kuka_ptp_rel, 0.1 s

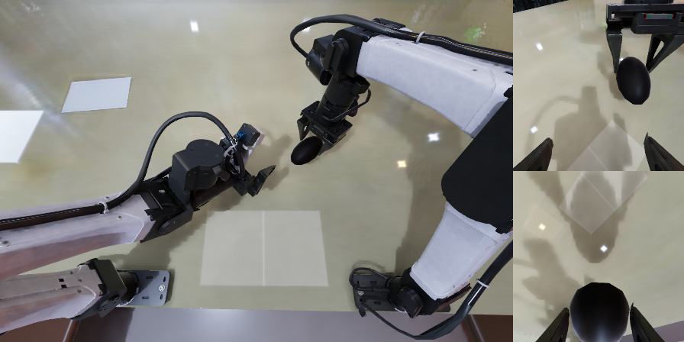R joints 23 120 101 -77 -10 69, 335 -130 94, -16 14 -98, -71 -70 2, 55. L joints -47 87 32 28 -1 -1, 283 9 118, 63 -64 -44, -71 -70 0, 83. Camera 54 3 555, 40 2 -91, 2 -100 -1

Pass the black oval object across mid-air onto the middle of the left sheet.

R: PTP_REL {A1 0.71, A2 0.89, A3 1.34, A4 -0.27, A5 -0.06, A6 0.59}
R: GRIP(42.8)
L: GRIP(84.4)
